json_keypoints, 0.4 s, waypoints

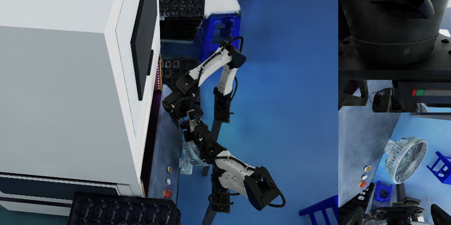R 177 -24 141, -11 20 -97, -89 -46 1, 93. L 174 -19 159, 45 -83 -33, -88 -47 0, 14. Camera 186 736 1431, 5 -53 -85, -100 -10 0
{"right": {"points": [190.4, -48.0, 257.5, 226.9, 2.6, 140.4, 126.4, -49.9, 141.3]}, "left": {"points": [120.5, 80.5, 199.1, 159.3, -27.2, 159.2, 188.9, -11.3, 159.2]}}

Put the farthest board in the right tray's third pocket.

{"right": {"points": [190.7, -48.3, 257.4, 213.2, -4.7, 140.4, 140.1, -42.6, 141.2]}, "left": {"points": [121.5, 80.9, 199.3, 162.4, -25.3, 159.2, 185.7, -13.1, 159.3]}}
